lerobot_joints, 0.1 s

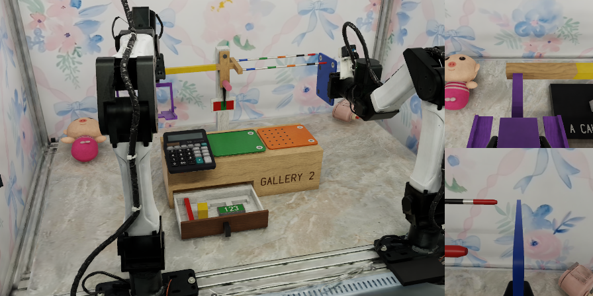R joints 2 97 49 48 0 -1, 502 -296 243, 100 2 -1, 2 -100 2, 5. L joints -8 91 90 -35 -7 -5, 466 262 295, 80 0 -60, 0 -100 0, 26. Camera -658 297 701, 85 -19 -49, -21 -98 0
{"right_j1.pos": 1.6, "right_j2.pos": 96.6, "right_j3.pos": 48.6, "right_j4.pos": 47.8, "right_j5.pos": -0.1, "right_j6.pos": -1.0, "right_grip.pos": 5, "left_j1.pos": -7.8, "left_j2.pos": 91.4, "left_j3.pos": 89.6, "left_j4.pos": -34.8, "left_j5.pos": -7.1, "left_j6.pos": -4.9, "left_grip.pos": 28}

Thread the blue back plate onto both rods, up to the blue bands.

{"right_j1.pos": 2.0, "right_j2.pos": 96.5, "right_j3.pos": 49.3, "right_j4.pos": 49.7, "right_j5.pos": 0.9, "right_j6.pos": -0.6, "right_grip.pos": 0, "left_j1.pos": -7.8, "left_j2.pos": 91.4, "left_j3.pos": 89.6, "left_j4.pos": -34.8, "left_j5.pos": -7.1, "left_j6.pos": -4.9, "left_grip.pos": 0}
